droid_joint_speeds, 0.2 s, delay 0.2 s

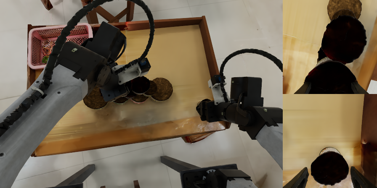R joints -7 74 37 -36 -3 -9, 249 -291 49, 30 2 -95, 4 -100 -1, 72. L joints -32 107 88 -57 13 39, 328 21 124, 9 -32 -94, -96 -29 0, 50. Camera 159 21 636, 26 -12 -96, -10 -99 10

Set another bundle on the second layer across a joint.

[0.02, -0.01, 0.00, 0.00, 0.04, 0.01, 0.22, 0.01, 0.00, -0.02, 0.01, 0.00, 0.01, 0.67]
